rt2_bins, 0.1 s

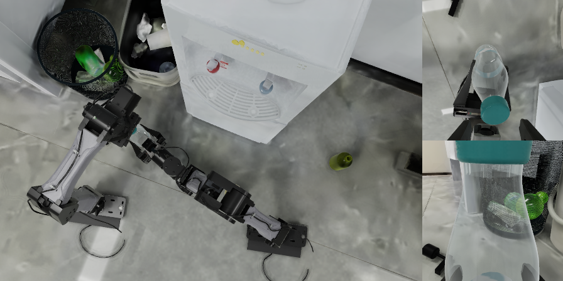R 247 197 103, 55 84 -1, 84 -55 1, 57. L 245 200 227, 10 -5 -99, 93 -34 11, 47. Camera 81 -69 1447, 13 2 -99, 15 -99 0

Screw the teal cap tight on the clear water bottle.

0 128 128 128 128 128 128 211 128 127 123 130 133 128 134
